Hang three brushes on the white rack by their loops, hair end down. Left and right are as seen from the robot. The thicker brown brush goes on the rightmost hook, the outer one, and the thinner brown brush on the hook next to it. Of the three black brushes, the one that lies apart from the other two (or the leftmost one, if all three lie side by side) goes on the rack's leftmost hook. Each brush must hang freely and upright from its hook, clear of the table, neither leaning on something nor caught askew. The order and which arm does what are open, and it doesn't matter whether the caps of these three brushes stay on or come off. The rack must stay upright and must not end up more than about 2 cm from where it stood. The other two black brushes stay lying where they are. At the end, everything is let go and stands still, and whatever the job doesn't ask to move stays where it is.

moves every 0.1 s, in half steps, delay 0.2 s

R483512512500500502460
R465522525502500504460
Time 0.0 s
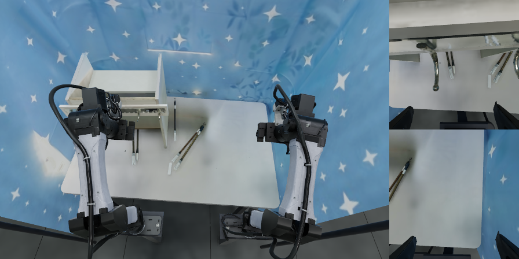C558 R570665346498589546600503497092 L434666347502588547600500497092

R448534539501500508460
R439538542501502510465
R437540544501504510476
R457532530499506508493
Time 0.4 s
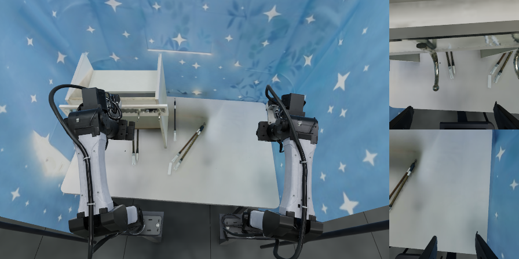C558 R563670351494588547600506501026 L434666347502588547600500497092

R457532530499506508500
R452534537503506508500
R439542544503504510500
R455536530499504508500
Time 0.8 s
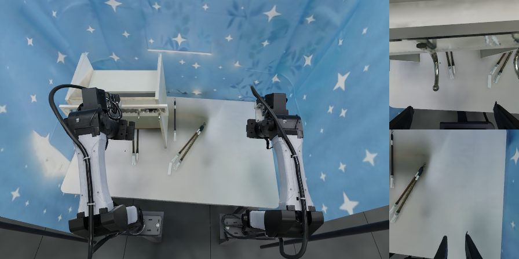C558 R553676358490587549599511502019 L434666347502588547600500497092

R455534530497504508500
R448534535501504508500
R437542542501504510500
R455536530499504508500
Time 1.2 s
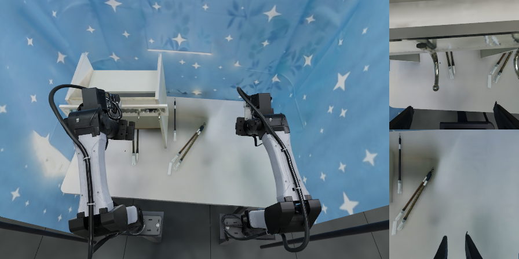C558 R544682365486586550599515502019 L434666347502588547600500497092

R455536530499504508500
R448534535501504508500
R436542540501502508500
R453538527499504506500
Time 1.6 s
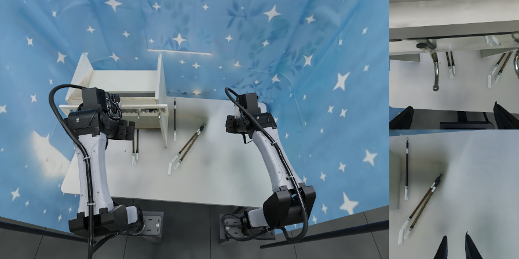C558 R536687371482584551598520503019 L434666347502588547600500497092

R455538528499504508500
R450536535501504508500
R437544542501502508500
R451540527499502506500
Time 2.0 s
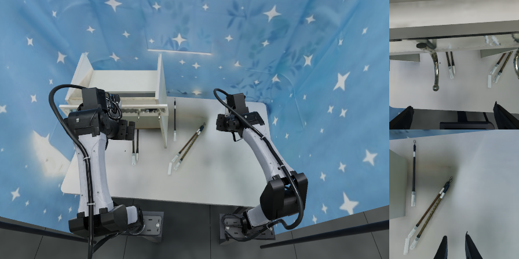C558 R529692376479583552597523503019 L434666347502588547600500497092

R453538527499504506500
R448536533501504508500
R438544540501502508500
R451534531501502506500
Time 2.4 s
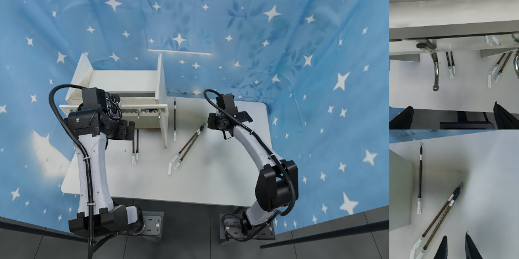C558 R520698381475581553596527504019 L434666347502588547600500497092

R450528533503502508500
R444522540507502509500
R435530546505502511500
R446520537505502509500
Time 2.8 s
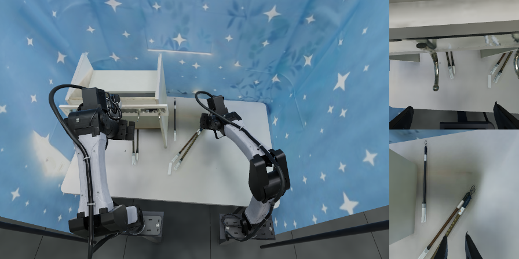C558 R512706386472580553595530504019 L434666347502588547600500497092

R445512543507502511500
R439508550511502511500
R428516555511502513500
R442514540507502509500
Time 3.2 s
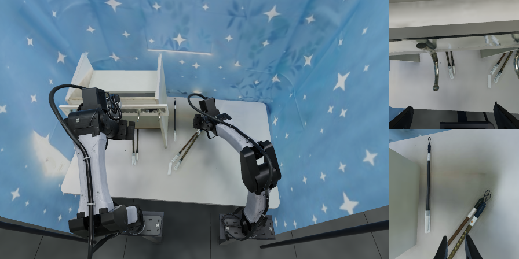C558 R502714392469578554594534505019 L434666347502588547600500497092

R444516540507502509500
R439512548511502511500
R432518553511502513500
R444518538507502509500
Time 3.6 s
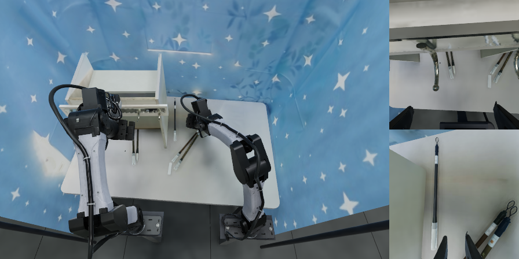C558 R494720398465576555592538506019 L434666347502588547600500497092

R452516533505502509500
R456506536509502509500
R456502536509502509500
R461504528507502507500
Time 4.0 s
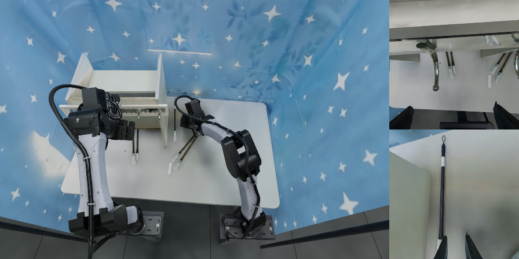C558 R488726402463574556591541506019 L434666347502588547600500497092

R465502525507500507500
R469496525507500507500
R471494523507502507500
R471492523507500507500
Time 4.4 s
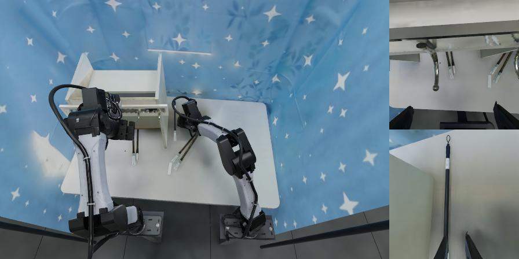C558 R485730404462573556590542506019 L434666347502588547600500497092

R470492521507500507500
R472494521508500505500
R474492517506500505500
R478488516506500505500
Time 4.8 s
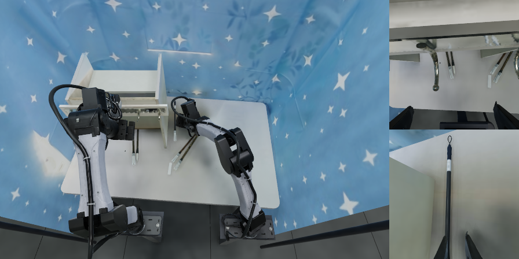C558 R483731405461572557590543506019 L434666347502588547600500497092

R480484514506500505500
R482482514506500505500
R482484514506500505500
R483484512506500505500
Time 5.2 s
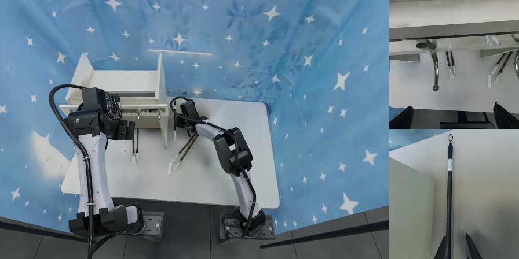C558 R483731406461572557590544506019 L434666347502588547600500497092

R485488509
R491494505
R496496504
hold
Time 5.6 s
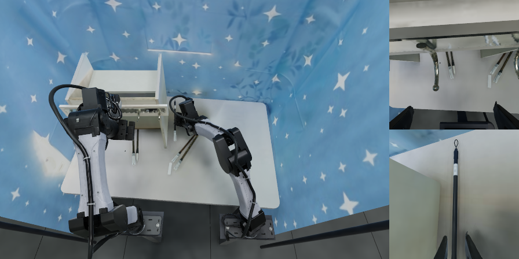C558 R480730407460570558589545507019 L434666347502588547600500497092

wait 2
R492506495498500496500
R485512488497502492500
R482518482495502489500
R484522480493502489500
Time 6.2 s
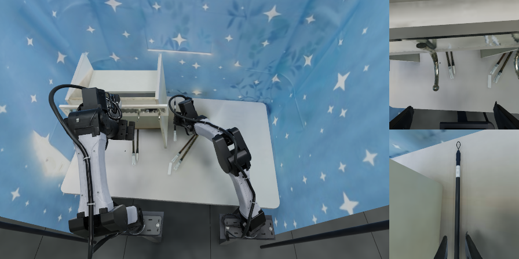C558 R479729407460570559589545507019 L434666347502588547600500497092

R493520487493502491500
R503518494495502493500
R506518497495502493500
R507518495497502494500
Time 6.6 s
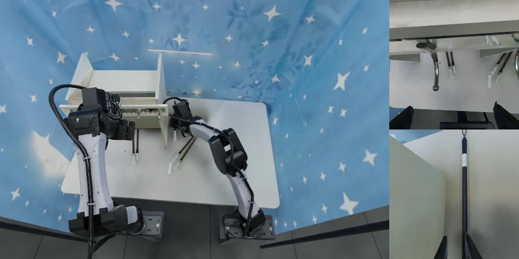C558 R476732405463573557591541506019 L434666347502588547600500497092

R507520495496502496500
R507522493494502495500
R507524493494502495500
R507520493496500496500
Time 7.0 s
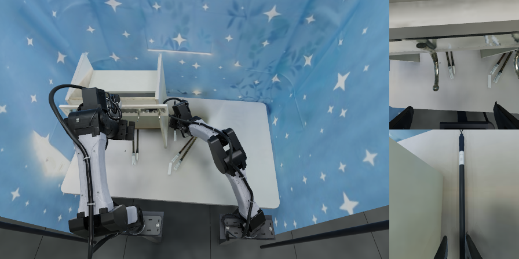C558 R476734405464575556591540505019 L434666347502588547600500497092

R507512495
R505508494
R505508494
R507508495
